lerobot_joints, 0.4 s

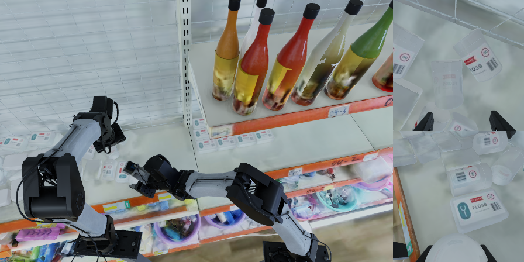R joints 68 130 83 13 -8 -7, 206 255 55, 18 81 -56, 98 -21 1, 49. L joints 6 90 62 -45 -7 -30, 332 364 98, 28 15 -95, 58 -81 4, 60. Camera -112 27 885, 55 2 -83, 7 -100 2
{"right_j1.pos": 67.9, "right_j2.pos": 130.0, "right_j3.pos": 82.9, "right_j4.pos": 12.7, "right_j5.pos": -7.8, "right_j6.pos": -6.6, "right_grip.pos": 51, "left_j1.pos": 5.6, "left_j2.pos": 89.8, "left_j3.pos": 61.9, "left_j4.pos": -45.0, "left_j5.pos": -7.1, "left_j6.pos": -29.6, "left_grip.pos": 63}

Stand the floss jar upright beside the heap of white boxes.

{"right_j1.pos": 68.1, "right_j2.pos": 129.9, "right_j3.pos": 81.9, "right_j4.pos": 14.1, "right_j5.pos": -8.1, "right_j6.pos": -5.4, "right_grip.pos": 5, "left_j1.pos": 6.7, "left_j2.pos": 91.8, "left_j3.pos": 60.9, "left_j4.pos": -44.5, "left_j5.pos": -8.5, "left_j6.pos": -29.8, "left_grip.pos": 63}
